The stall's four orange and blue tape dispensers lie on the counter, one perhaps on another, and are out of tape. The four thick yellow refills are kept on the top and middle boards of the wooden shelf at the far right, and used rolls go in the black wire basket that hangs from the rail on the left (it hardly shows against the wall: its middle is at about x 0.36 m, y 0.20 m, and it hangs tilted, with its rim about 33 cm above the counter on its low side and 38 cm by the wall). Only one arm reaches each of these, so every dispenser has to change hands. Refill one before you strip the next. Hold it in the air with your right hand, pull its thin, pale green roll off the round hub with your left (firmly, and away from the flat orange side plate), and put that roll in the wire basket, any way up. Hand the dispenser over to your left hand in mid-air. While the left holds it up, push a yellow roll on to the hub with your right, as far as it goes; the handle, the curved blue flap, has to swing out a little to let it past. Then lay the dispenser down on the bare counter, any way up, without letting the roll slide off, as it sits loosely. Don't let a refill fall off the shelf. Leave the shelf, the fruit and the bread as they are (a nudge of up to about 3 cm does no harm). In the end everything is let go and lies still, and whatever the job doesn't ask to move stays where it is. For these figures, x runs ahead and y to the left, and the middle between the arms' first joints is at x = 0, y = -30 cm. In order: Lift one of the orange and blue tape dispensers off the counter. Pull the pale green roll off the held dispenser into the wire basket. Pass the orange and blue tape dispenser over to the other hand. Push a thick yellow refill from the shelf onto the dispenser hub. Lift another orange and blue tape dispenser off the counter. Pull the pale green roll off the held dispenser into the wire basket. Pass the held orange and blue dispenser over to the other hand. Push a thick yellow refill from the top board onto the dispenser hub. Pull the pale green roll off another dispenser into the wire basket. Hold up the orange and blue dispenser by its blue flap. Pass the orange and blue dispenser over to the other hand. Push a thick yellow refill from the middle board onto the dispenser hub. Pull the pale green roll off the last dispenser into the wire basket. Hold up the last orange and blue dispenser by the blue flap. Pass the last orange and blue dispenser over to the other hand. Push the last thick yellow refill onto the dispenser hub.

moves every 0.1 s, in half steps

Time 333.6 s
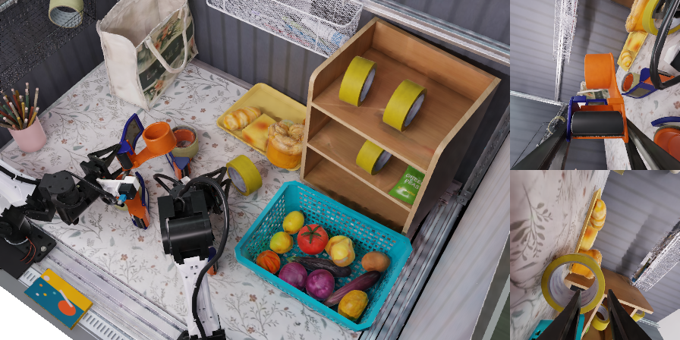C555 R485797460551512585471409530035 L421773452559502580521596482061

R501474478507506502500
R505474484507506502500
R508478487507506502500
R509484489507506502500
R509484489505504503500
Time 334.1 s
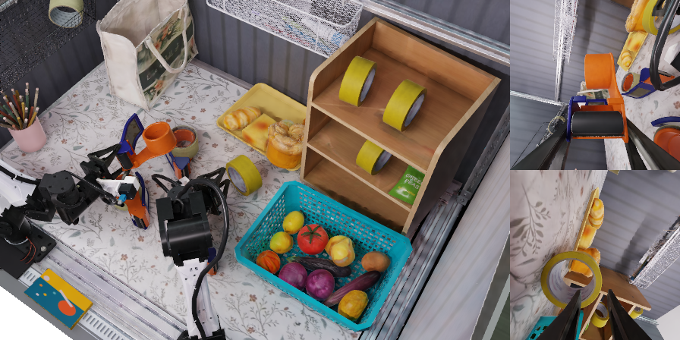C555 R484796459552511585472409529035 L421773452559502580521596482061

R507484489505504503500
R505486490505504503500
R504488494
R503496497
hold
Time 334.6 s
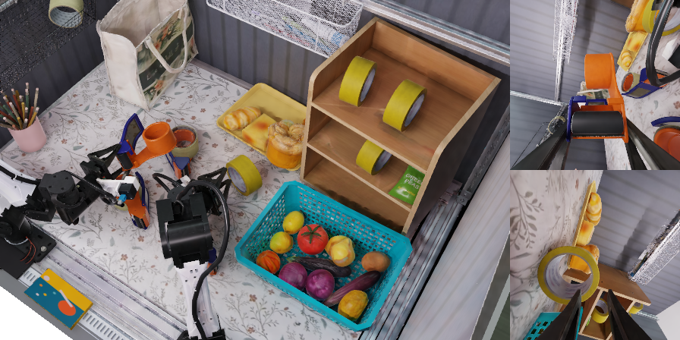C555 R485794457554510584473408528035 L421773452559502580521596482061

hold
hold
R503490497498500507529 L508516512500494500490
R509480495494500513529 L518534523500490500490
R511464490487502525515 L516530524502490499490
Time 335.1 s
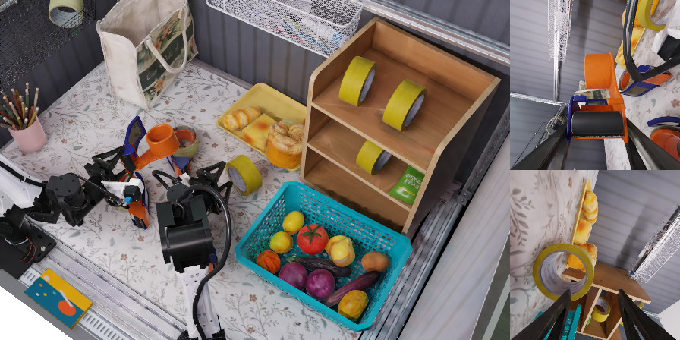C555 R485789457554510584477406526063 L423779454557504582517597483061

R513464487480500534500 L509504514499494492490
R511474488473500540500 L504476505499498484490
R511486490469500546500 L501474502499500484490
R508504491463500548500 L501480502498500488490
R506516487461498549500 L501484502499498492490
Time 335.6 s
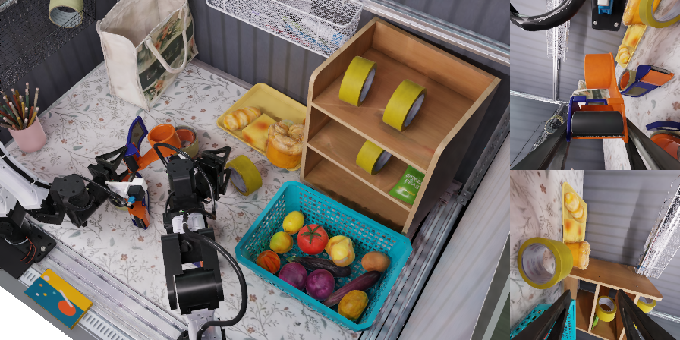C555 R487775455550526583503404529063 L423779455556502583520597484061

R504526488460498551500 L501488502
R501528489463498552500 L501490502
R501530491463496552500 L499494503
R503530489465494554500 L497498503
R508530485465492554500 L497500503
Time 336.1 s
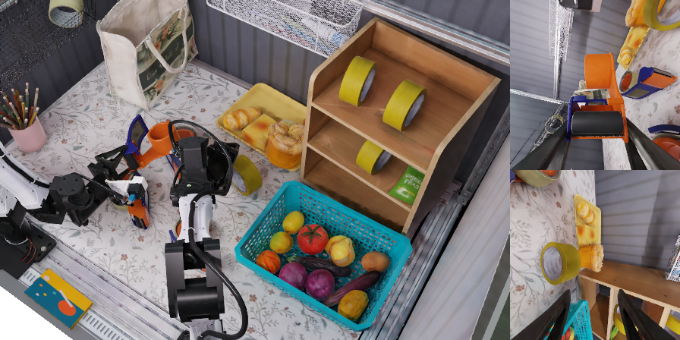C555 R490774455539551577531415542063 L424778455556501583522596483061

R510526484468490555500
R511522484468488555500
R509522482468488555500
R506526481466488556500
R504534482464488556500
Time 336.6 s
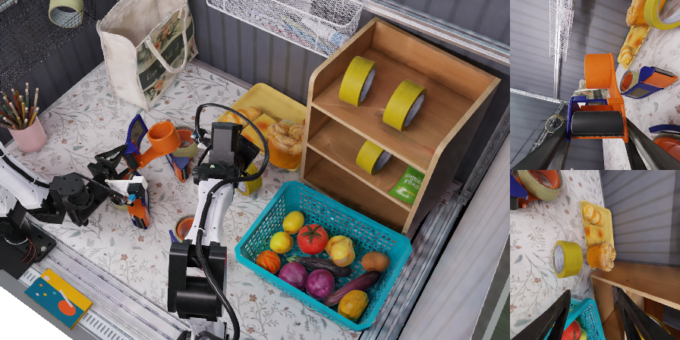C555 R496771453520568571553432550063 L424777455556501583523596484061

R504542480462488557500
R503542478460490557500
R503538476461492559500
R500534475461494559500
R499534471461496559500
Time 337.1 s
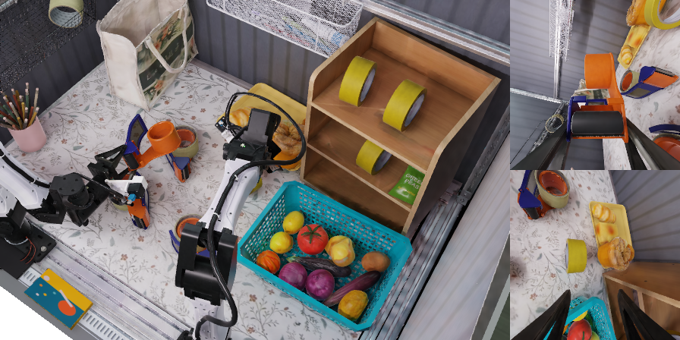C555 R502772452499580560570457558063 L424777455556501583523596484061

R496534470459498560500
R494538470458502558500
R492542471456504559500
R479548475463500548500
R470548478470498537500
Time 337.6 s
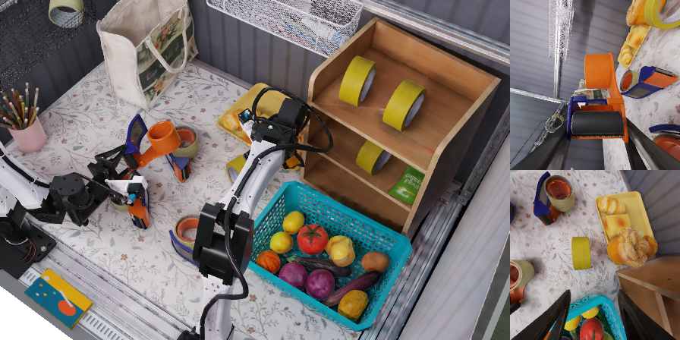C555 R505775451482586548579484559063 L424777455556501583523596484061

R464546480478496528500
R470538487482496523500
R472540492484496522500
R473546494484496520500
R471546495485496520500
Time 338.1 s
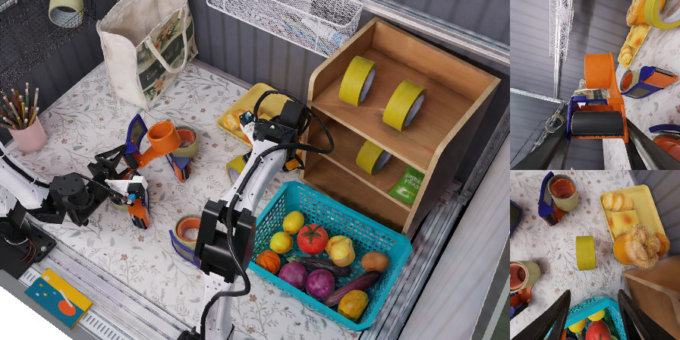C555 R504777451478586546580489558063 L424777455556501583523596484061

R473542494485496518500
R475538494487494517500
R477534493487494517500
R479532492489494516500
R479532492489496516500
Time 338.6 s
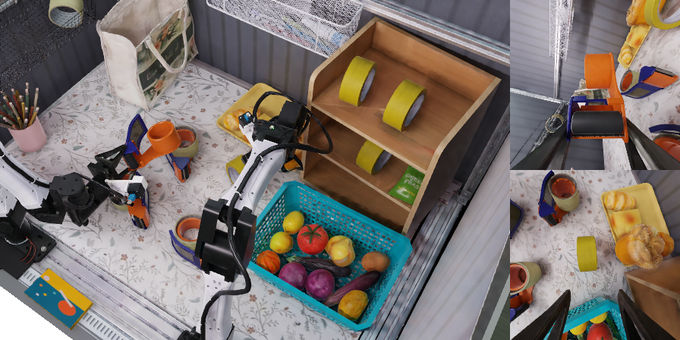C555 R503778451477586545581491559063 L424777455556501583523596484061

R479530492488496515500
R482528491487496513500
R486520490490496509500
R491508490494498506500
R494496494
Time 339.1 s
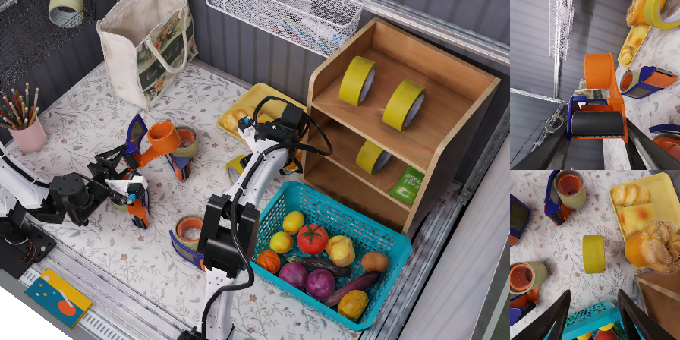C555 R500783450471587540580500560063 L424777455556501583523596484061

R499494496
R500494500
R503494501
R503494503
R503494503
R503494503
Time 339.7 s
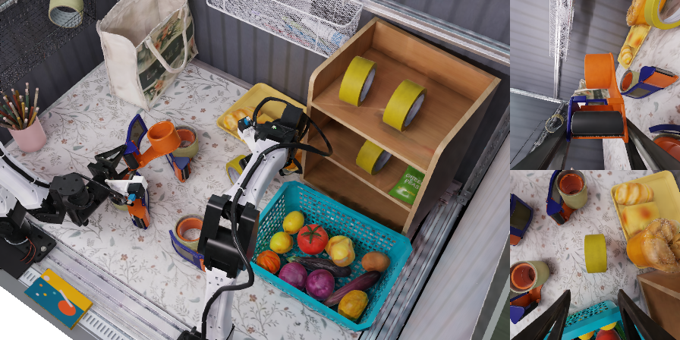C555 R500783450470587539580501560063 L424777455556501583523596484061

R503494501
R503496501
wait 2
R495522516503492497500
R487544532503486497500
R485554539503484497500
R485568539502488499500
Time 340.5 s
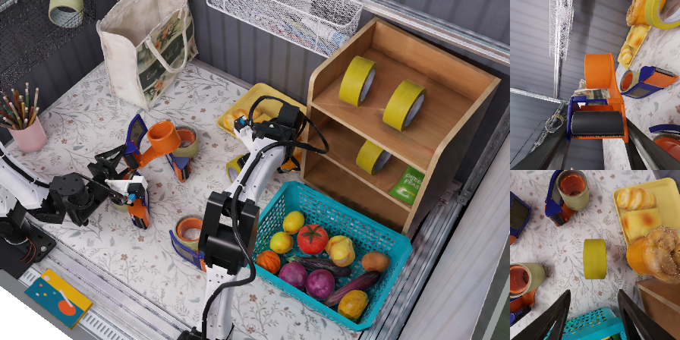C555 R498786453469587539577498564063 L424777455556501583523596484061

R488566533502492499500
R489556529
R490548522
R491546518
R492546513
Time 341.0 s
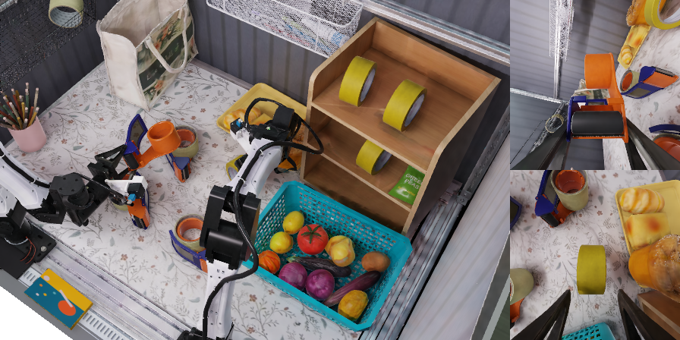C555 R496792458469586540575496566063 L424777455556501583523596484061

R493546511
R492546509
R494540506
R499532498495504504500
R503526489493506504500
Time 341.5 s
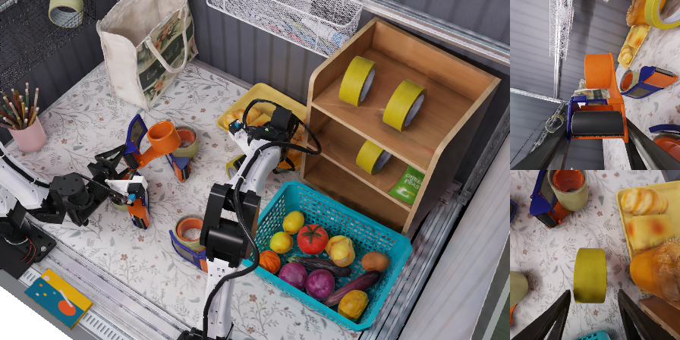C555 R495795460469586541574495567063 L424777455556501583523596484061

R504524486491506505500
R504522486492506503500
R503518489492504503500
R503520489492504503500
R503518489492504503500
R503518489492504503500
R503518491494504502500
R501518491494504502500
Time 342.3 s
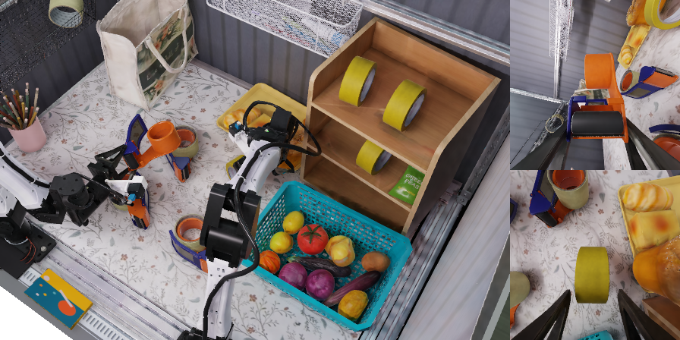C555 R495796458468586539575498566063 L424777455556501583523596484061

R502516493
R503508497
R504504501
R504504501
R504504501
R504504501
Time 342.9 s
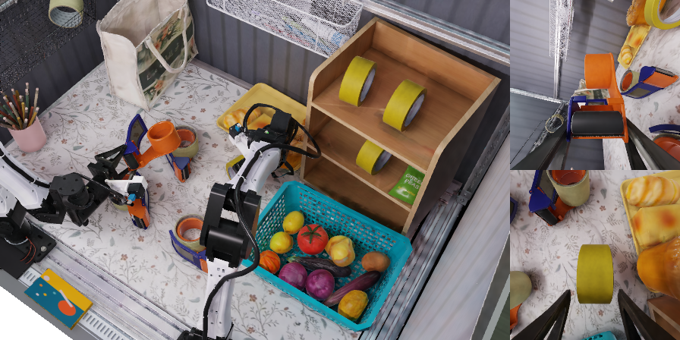C555 R495797458468587538575499566063 L424777455556501583523596484061

R503502501
hold
hold
hold
R501500502500500500460
R501500502500500500460
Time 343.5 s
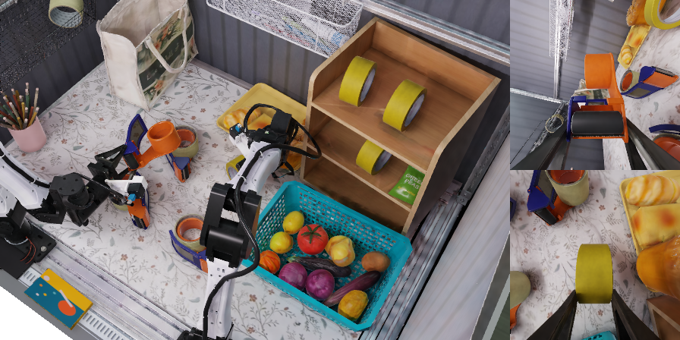C555 R495797458468587538576499565044 L424777455556501583523596484061

R500500500500500500460
R500500500500500500460
R500500500500500500460
R500500500500500500460
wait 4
R500488500
R500476500
R492448503499502504490
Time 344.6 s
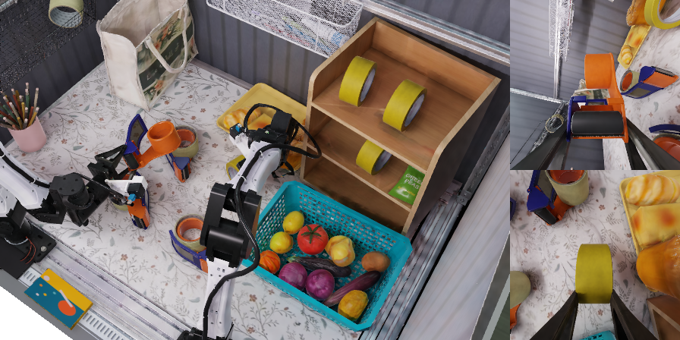C555 R495797458468587537576500565042 L424778455556501583523596484061

R483422506501506508490
R469402514502516520490
R456394519504524530490
R443398519502530539490
R431402521501530546490
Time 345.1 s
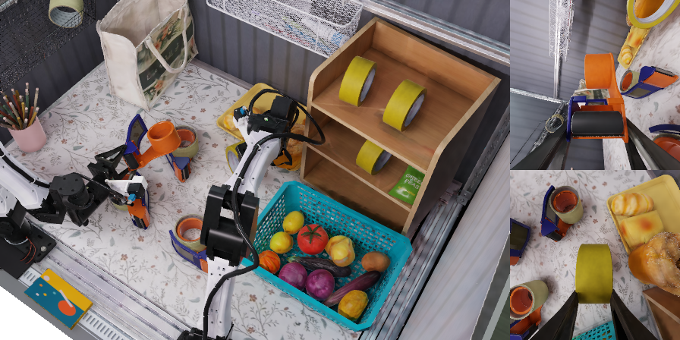C555 R494785461466585541584508553042 L424778455556501583523596484061

R427402522502530550490
R428398526503530554490
R428400526504530556490
R428398526504528556490
R425394529504526556490
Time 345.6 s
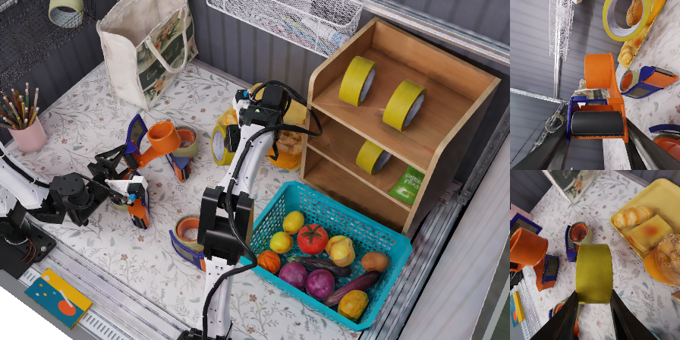C555 R485775465456578546589530534042 L424778455556501583523596484061

R424384531506524557490
R423380534506522557490
R422382532507520559490
R420382533507518559490
R418382533505516559490
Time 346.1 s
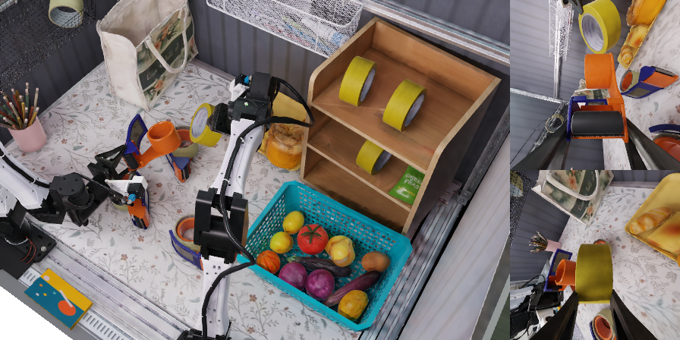C555 R474761470444565552580559512042 L424778455556501583522596484061

R413376531502514558490
R409374530502510558490
R402386522495508556490
R399400512490506554490
R395424501481502544490
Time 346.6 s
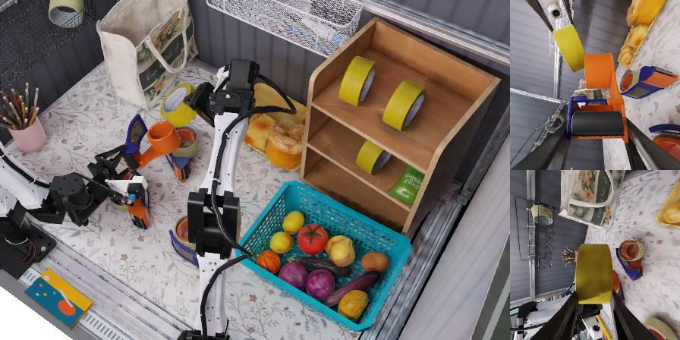C555 R459749475434554553561579495042 L424778455556501583522596484061

R400442491478498537490
R424450487483494527490
R436466479484494522490
R446470478487494517490
R450472476488492515490
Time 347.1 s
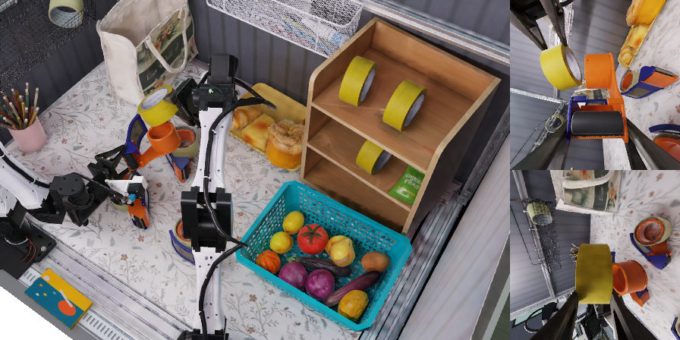C555 R447749474429555545551583478042 L424778455556501583522596484061

R449470479494492513490
R459466484499492511490
R469468483503492509490
R476470485507492508490
R477474489509492508490
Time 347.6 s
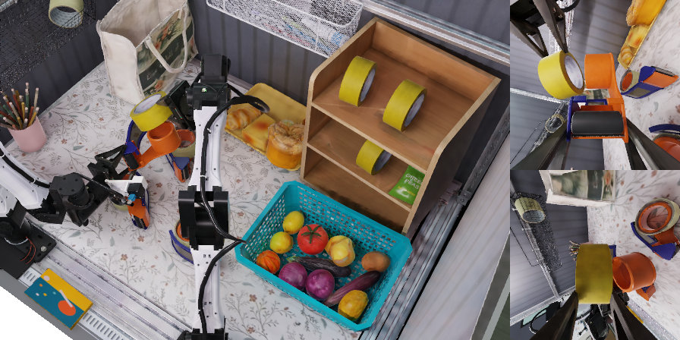C555 R444753472428557540549582470042 L424778455556501583522596484061

R477478487509492508490
R475464489513490508490
R475452489520490508490
R478438490523490507490
R478436490521490508490
